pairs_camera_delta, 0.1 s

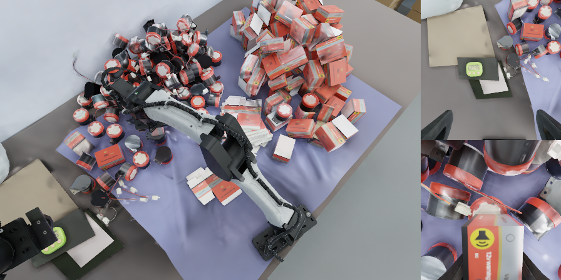R -185 -62 840, -5 10 99, 98 -20 7, 49. L -355 181 469, -26 4 97, 85 -47 24, 94. Camera 800, 0 -43 -90

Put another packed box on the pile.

R: position x=-2 y=+0 z=+0 rotation rx=-0.1 ry=-0.6 rz=-0.1 grip=-11 | L: position x=+0 y=+0 z=+0
